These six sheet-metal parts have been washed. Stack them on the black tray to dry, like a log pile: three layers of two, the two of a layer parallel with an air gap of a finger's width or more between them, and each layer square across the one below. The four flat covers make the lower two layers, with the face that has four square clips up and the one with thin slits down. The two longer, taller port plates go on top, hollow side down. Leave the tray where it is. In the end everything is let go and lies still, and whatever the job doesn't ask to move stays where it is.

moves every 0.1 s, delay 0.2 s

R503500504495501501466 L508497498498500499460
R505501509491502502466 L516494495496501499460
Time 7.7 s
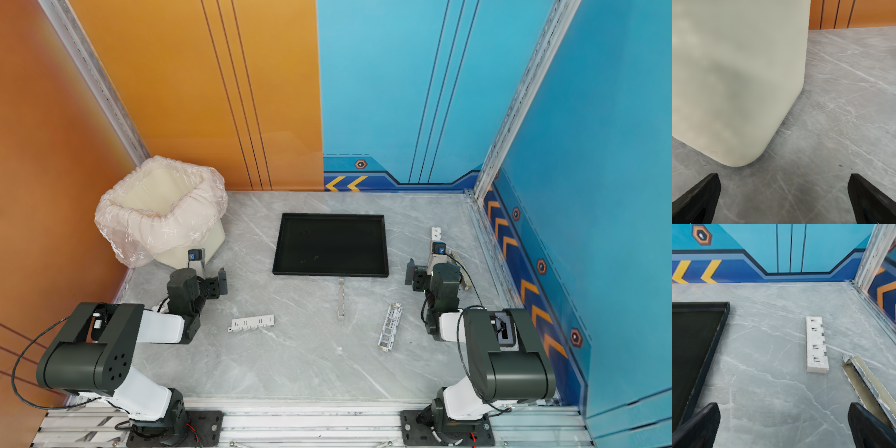C550 R567698381508538592600498492092 L408705378487545589599509510093

R507499515488503502481 L526489493495501499478
R510495518488503503500 L530482493495500498500
R511499515487504503500 L533481492495498498500
R511505512486503503500 L533483490494497498500
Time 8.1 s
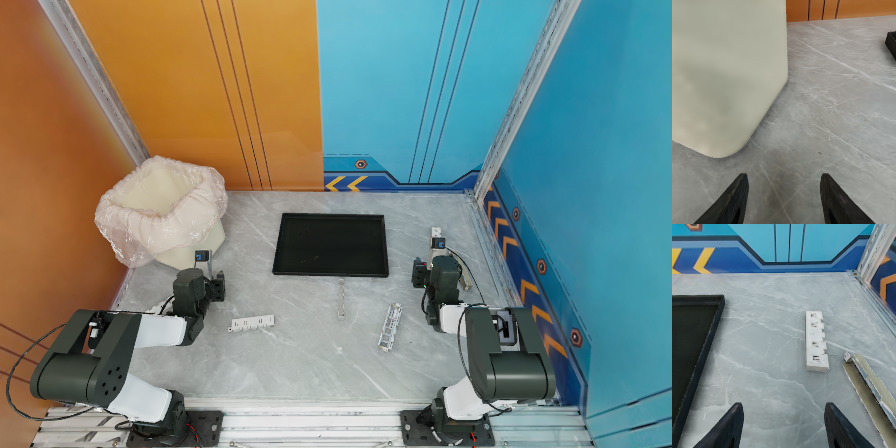C550 R569697385509546589600498491059 L416704376491549587599509505053

R508510509486503503500 L527488489494496499500
R508511508487503503500 L525490488494495500500
R509509509488503503500 L527490487494494500500
R510506511490503503500 L532487487495494500500
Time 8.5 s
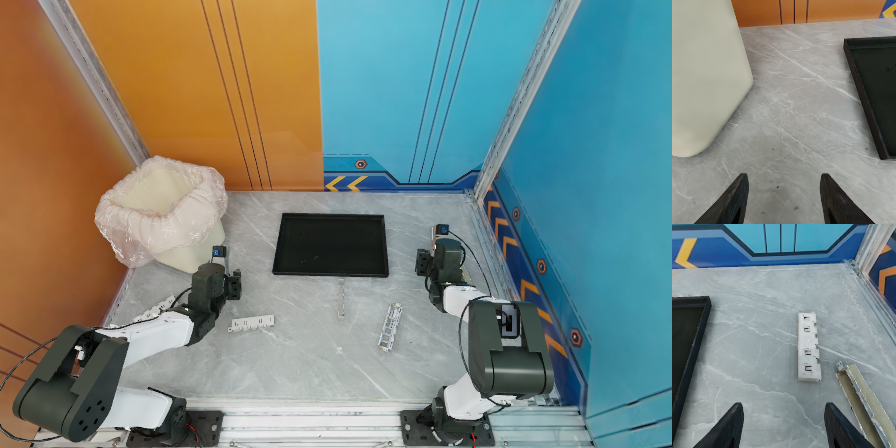C550 R572698389511556582599498488059 L429699373495553584600508501053

R508503509493502503500 L519488491497494500500
R508503508493502503500 L517489491497493500500
R508504509493502503500 L520491489497493500500
R510503512492502503500 L531488488497495500500
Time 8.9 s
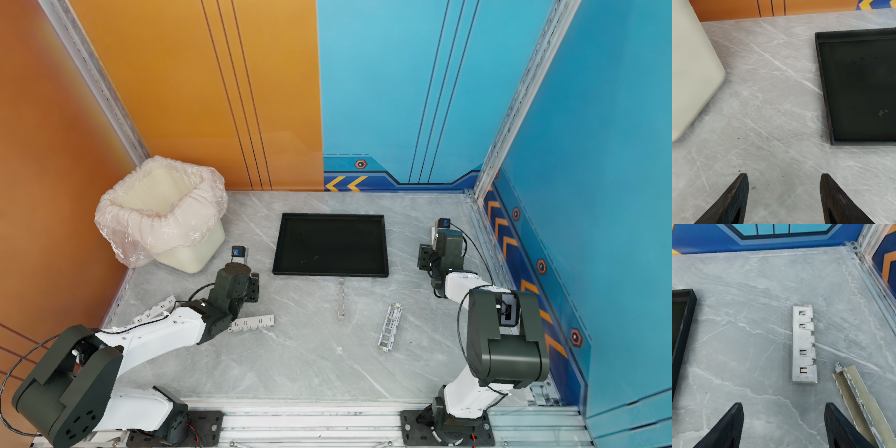C550 R574699392511562578599498487059 L440697370496557582600507500053

R508501510494502502500 L523491492498495500500
R506502507494502502500 L519497492496494501500
R506503506494502502500 L520499490495494502500
R507503508493502502500 L530497488495495502500
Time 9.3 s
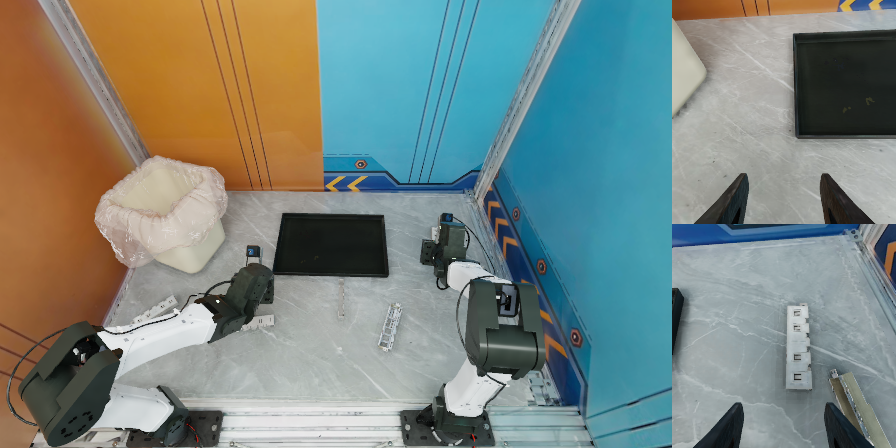C550 R576700395512567573599499485059 L451694367497560580600505500053

R507502507494502502500 L522496491497495501500
R506501506494502502500 L519497491497494501500
R506502505494502502500 L520499490497494502500
R507502506494502502500 L529497489497495502500
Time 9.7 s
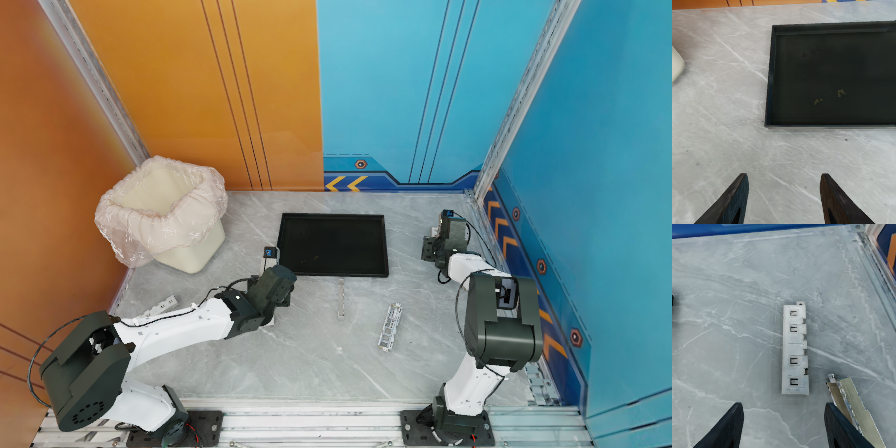C550 R578701397512571569599499484059 L463693363499563577600504499053

R506502505495502502500 L522497491498496502500
R505502504495502502500 L519498491498495503500
R504502504495502502500 L520499490497495503500
R505502505494502502500 L529498489497496503500
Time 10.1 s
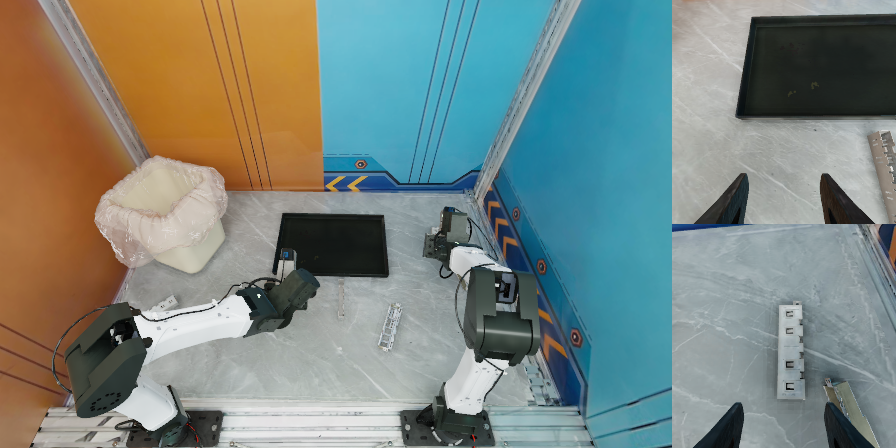C550 R579701398512574566599499484059 L473692360500566575600502498053

R505501504495502502500 L520498490498497503500
R505501503495502502500 L518500491498496504500
R504502502495502502500 L520501491497495504500
R504502503495502502500 L529501490497496504500
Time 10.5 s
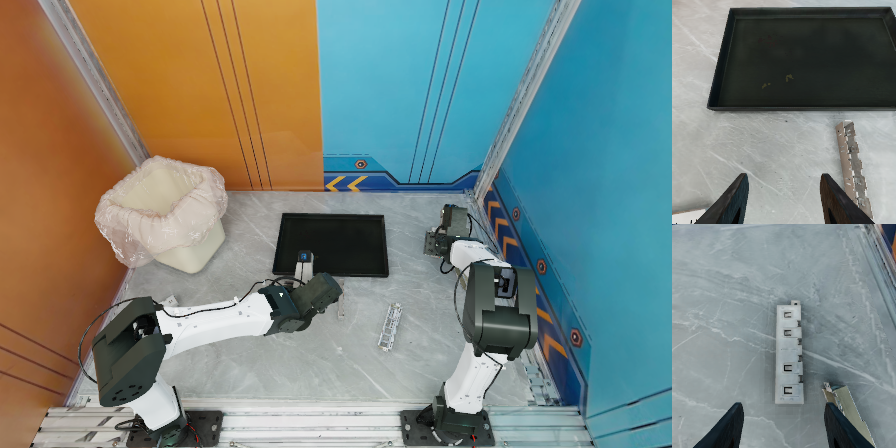C550 R580702400512577563599499483059 L485692357502569573600501497053

R505502503495502502500 L532504487496497504500
R505502502495502502500 L525506487496497504500
R505501502495502502500 L517508490496497505500
R504501501495502502500 L510511492496497504500
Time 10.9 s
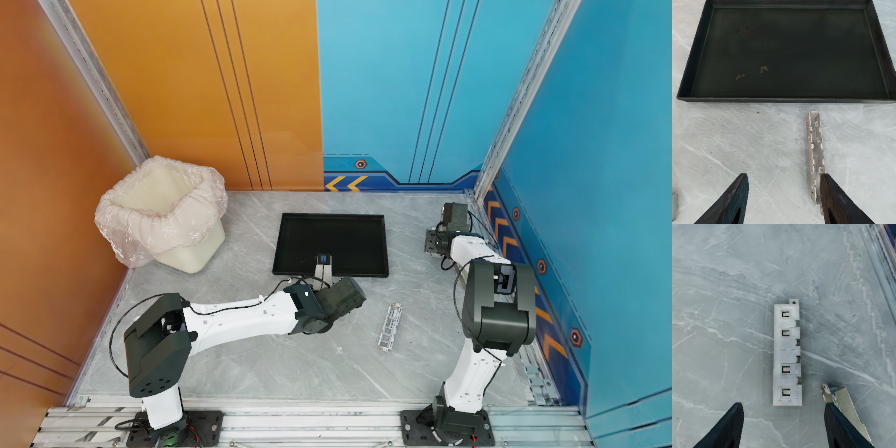C550 R581702401512579560598499482059 L497692354502571570600499497053

R503501501496502502500 L507512493496498504500
R502502501496502502500 L505512493496498504500
R502502501497502502500 L505511494496499503500
R502501501497502501500 L503508495497499503500
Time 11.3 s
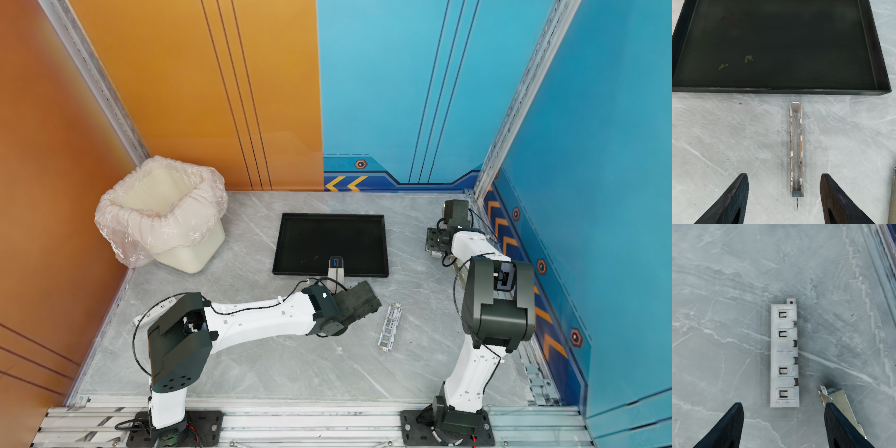C550 R581702401512581557598499482059 L503695352501573568600500499053

R503500501498502501500 L501508495497499503500
R503499501 L502508495497500503500
R502500502 L503509495497500503500
R502500501 L503510495496500503500
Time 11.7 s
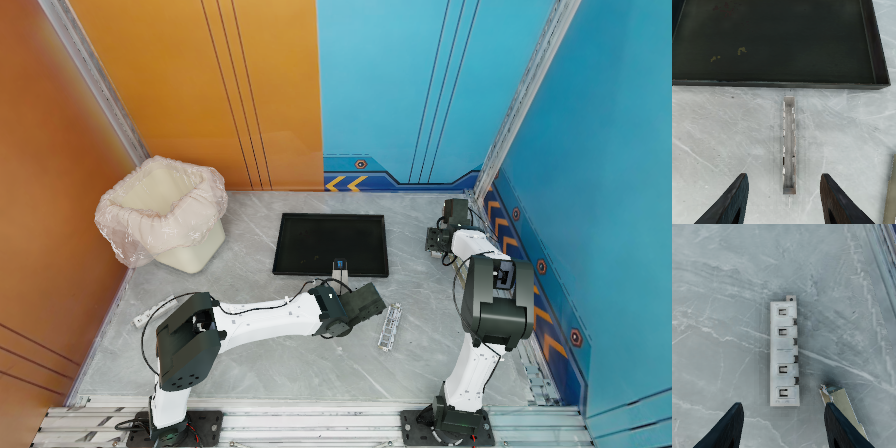C550 R581703401511582556598499481059 L505696352501575567600500499053

R502501500498501501500 L502509495497500503500
L500507496497500503500
L498505496498500503500
L498504497499499503500
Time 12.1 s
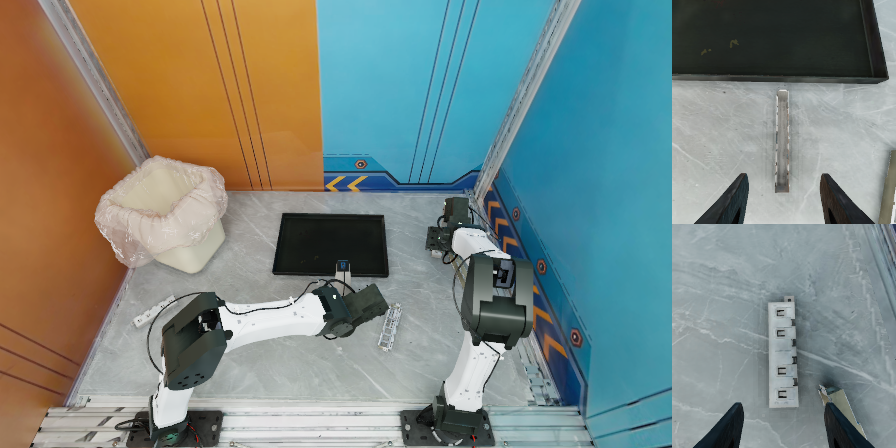C550 R582703401512583554598499480059 L506698351502576565600499498052

L497503498499499503500
L497503498499499504500
L497503498499499504500
L497503498499499503500
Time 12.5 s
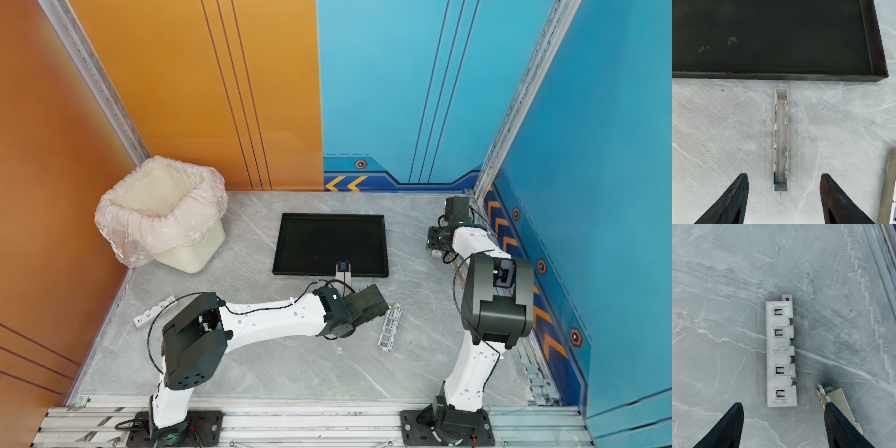C550 R582703401512584554598500480059 L507699351502577564600499498052

L496502498
L497501499
hold
hold
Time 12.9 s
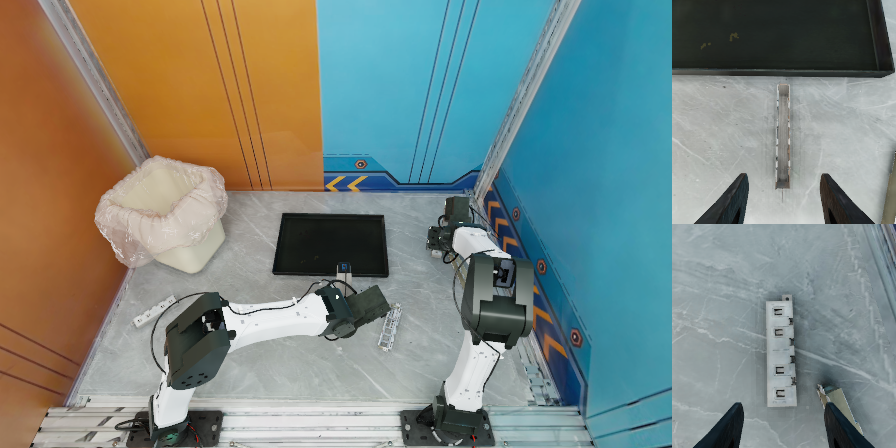C550 R582703401512584554598500480059 L506699350500577563600501499052

hold
hold
R500509502500499500484 L501512502501500500488
R499515503500498500484 L501522502501501500488
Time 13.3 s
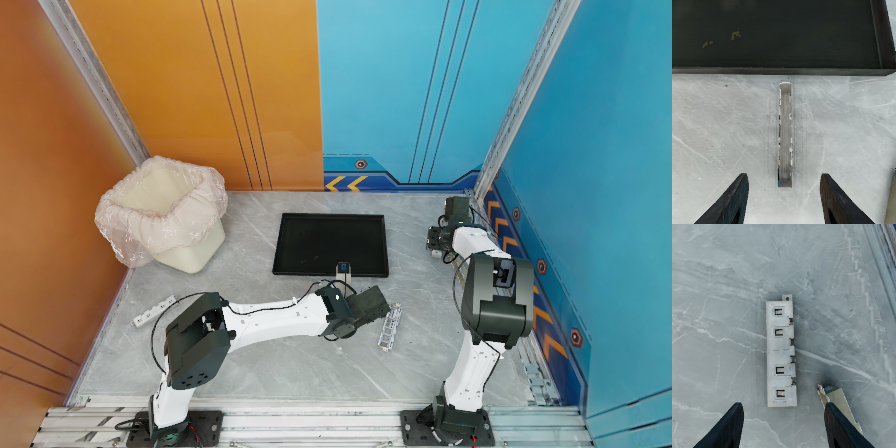C550 R582703401512584554598500480059 L506700350499578563600502499052

R499520504501497500491 L501529502501501500494
R499519504501497499500 L499531501
R500515502502497499500 L501524502
R501515502501497499500 L502518503
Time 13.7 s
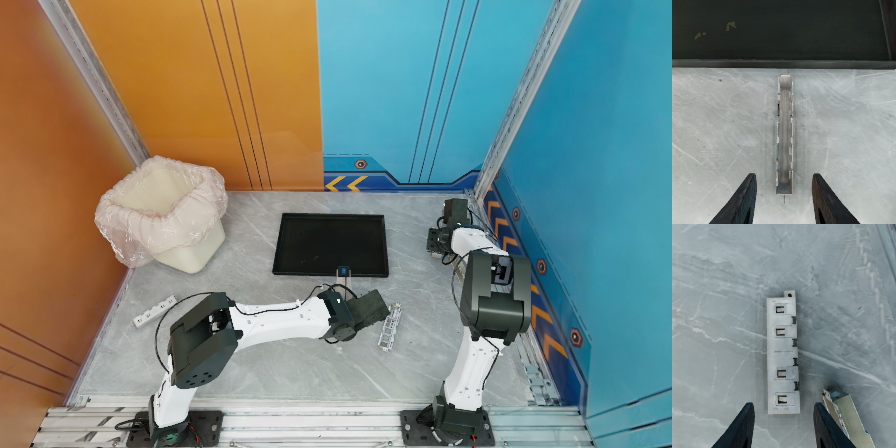C550 R582707402510584553598500480043 L506707350499578563600503499041

R501514501 L502514502
R501514501 L500513502
R500514499 L499514501
R500511498 L498512501
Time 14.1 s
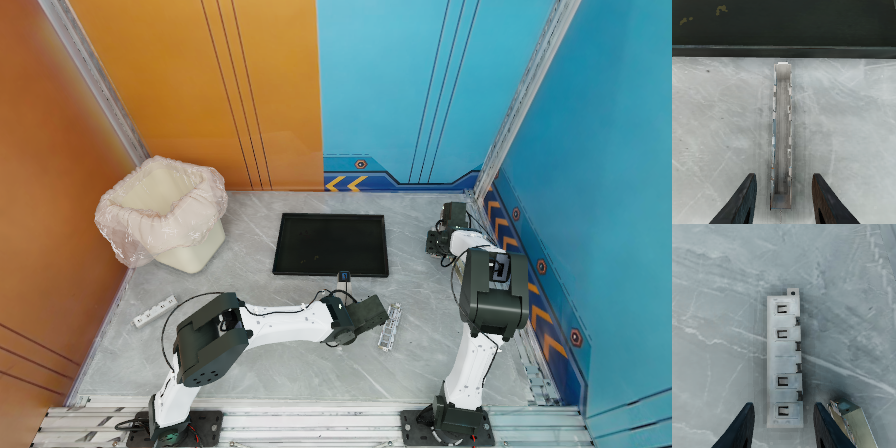C550 R582710403510584553598501482043 L507711350500578563600501499041

R500512498 L498509501
R500512499 L498506501
R500513499 L498505501
R500511498 L497505501
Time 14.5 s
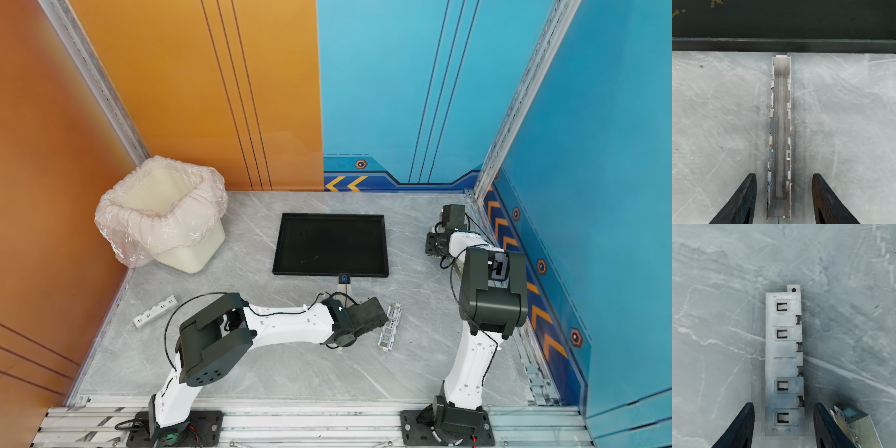C550 R582712403510584554598501482043 L507712350500577563600501499041

R500508497 L497505500
R500506497 L497504500
R500505497 L498502501
R500505497
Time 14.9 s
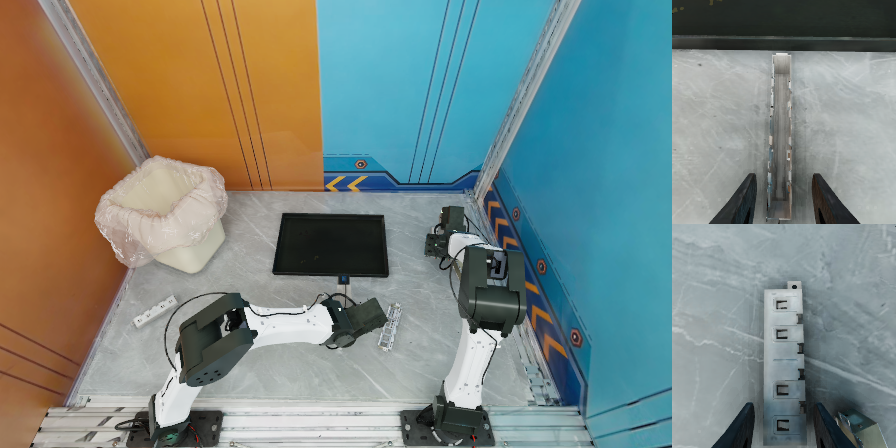C550 R582714404510584554598501482043 L506714350500577563600501499041

R500505497
R500504497
R500502499
hold
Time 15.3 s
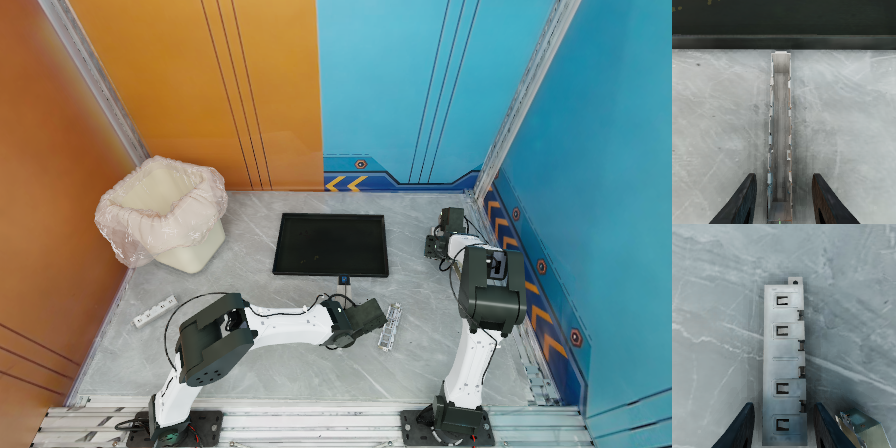C550 R582715403509584554598500482043 L507714350500577563600501498041

hold
hold
hold
hold
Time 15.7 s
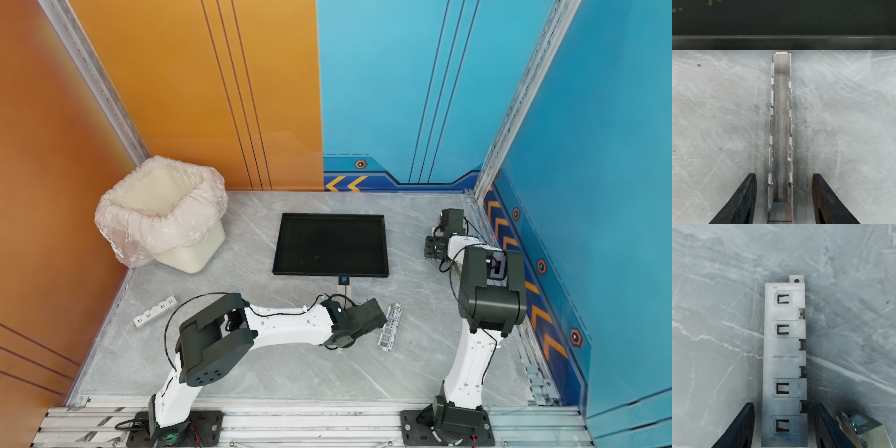C550 R582715403509584554599500483043 L506714350500577564600501498041

R500500499500501500480 L500500500500500500469
R500500499500501500480 L499500500500500500469
R500500500500501500489 L500500500500500500483
R500499499500501500493 L500500499500500500493
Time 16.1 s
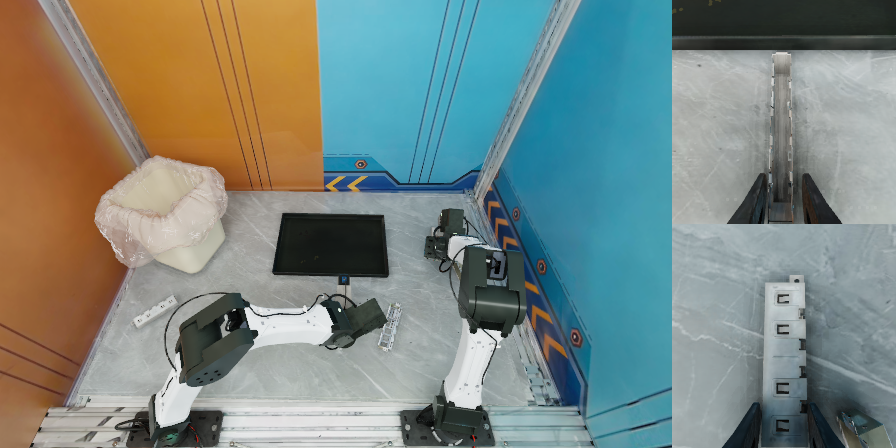C550 R582715403509584554599500483031 L506714350500577564600502498017

R500499500500500500493 L500500499500500500493
R500500499500500500493 L500500500500500500493
R500491500 L499491500
R500482500 L499483500
R500469500 L500470500
R500456500 L500458499
R499439501 L502442500
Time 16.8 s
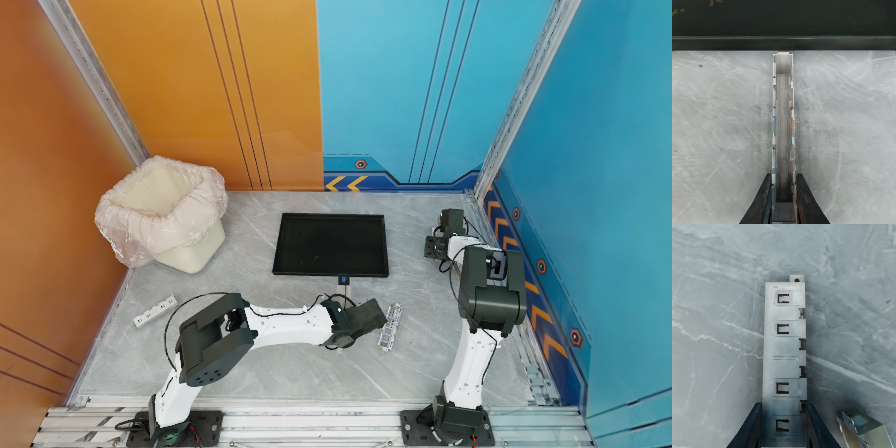C550 R582715403509584554599500483031 L506713350499577564600503498017

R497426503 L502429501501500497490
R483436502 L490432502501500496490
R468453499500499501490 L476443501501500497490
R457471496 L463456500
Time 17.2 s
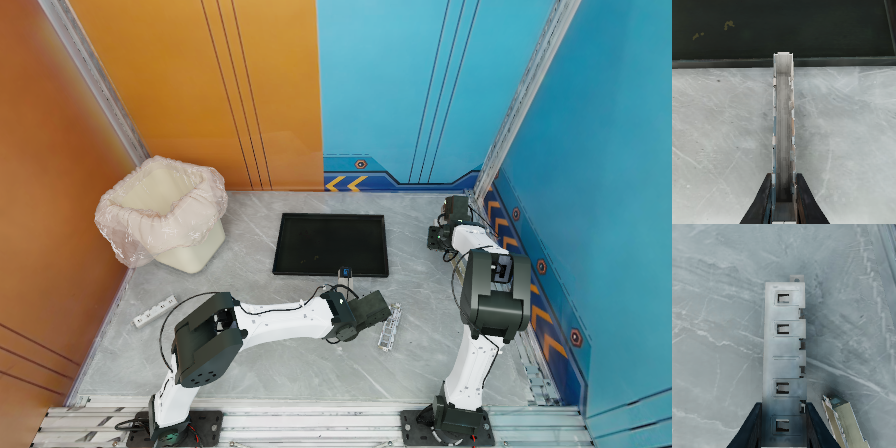C550 R582702404509584554599500483031 L507703351498577563600504498017

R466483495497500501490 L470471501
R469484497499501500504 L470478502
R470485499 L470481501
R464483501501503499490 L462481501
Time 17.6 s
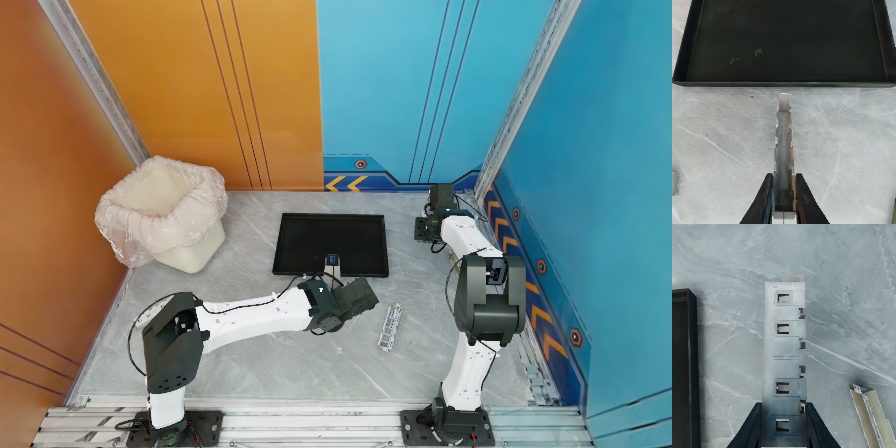C550 R568696403505585552599501488031 L498691351498577564600504499008

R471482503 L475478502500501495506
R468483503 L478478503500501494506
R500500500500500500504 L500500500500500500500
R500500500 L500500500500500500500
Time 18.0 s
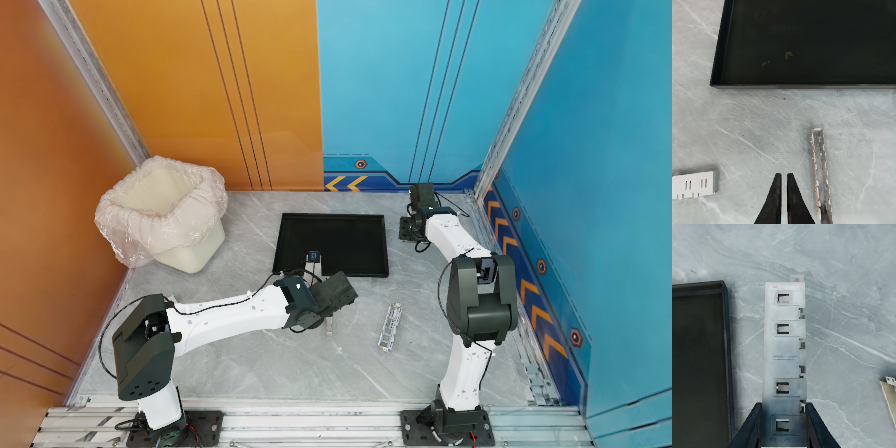C550 R558695403505585552599501489031 L486689351495577564600507500007

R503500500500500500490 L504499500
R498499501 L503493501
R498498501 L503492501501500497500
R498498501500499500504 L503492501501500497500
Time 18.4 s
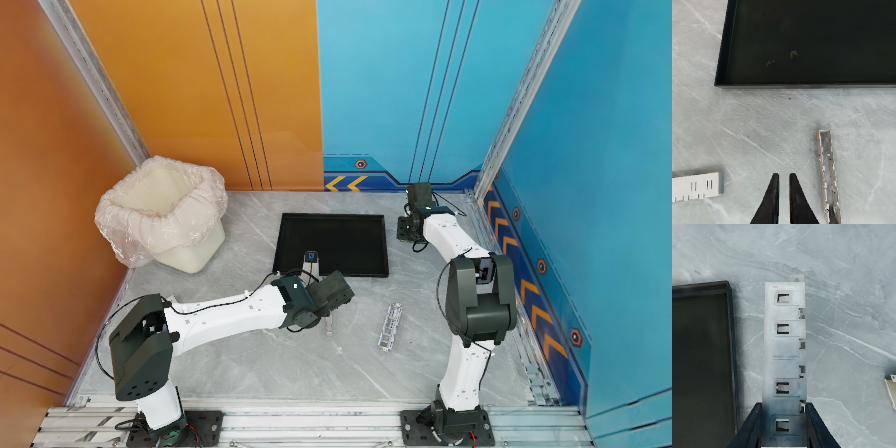C550 R558695403505586551599501488031 L485690352494577563600508500009

R498499501 L508496502493499496540
R498499501500499500490 L513501503485498495540
R498498501 L521508504477497494524
R498499501 L520516503473497495500
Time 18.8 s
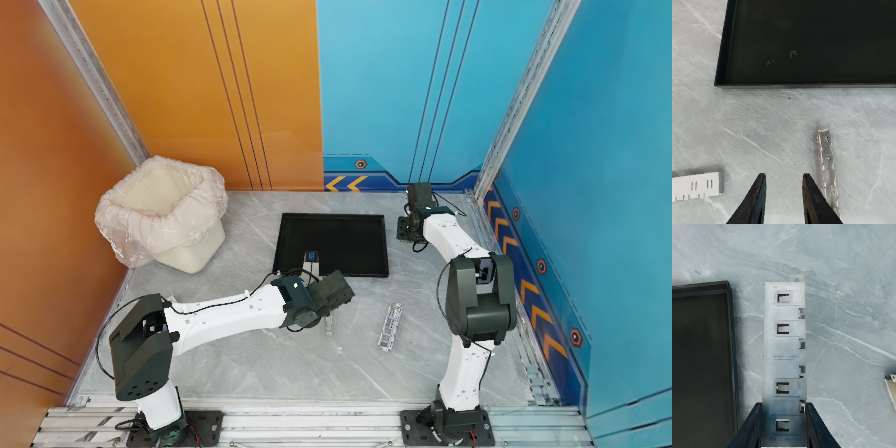C550 R558695403505586551599501488031 L486690352494578562600508499038

R499498501501499500504 L513517496476498496500
R498499501 L510516491477498497500
R499499501500499500490 L510511490479498496500
R499499501 L512508494480497496500
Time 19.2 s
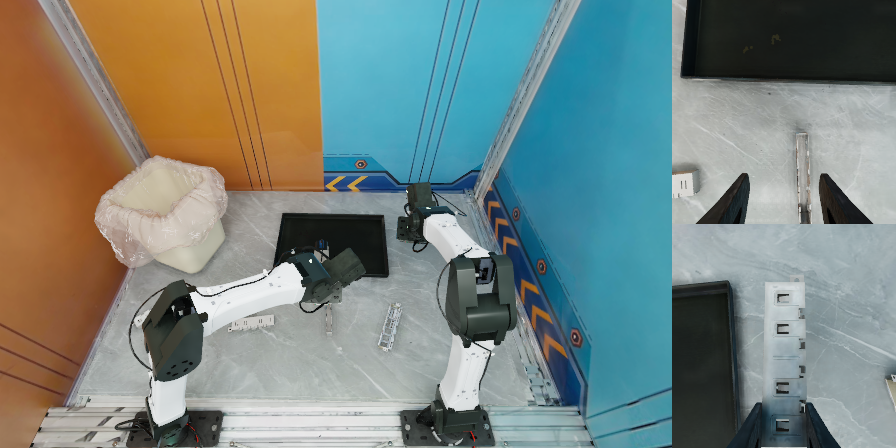C550 R557695403505586551599502488031 L492694355495589544600505501051

L509508494482497496500
R499499501501500499504 L504507492486498497500
L503506491486498497500
R500499501501500500490 L505504493485498497500
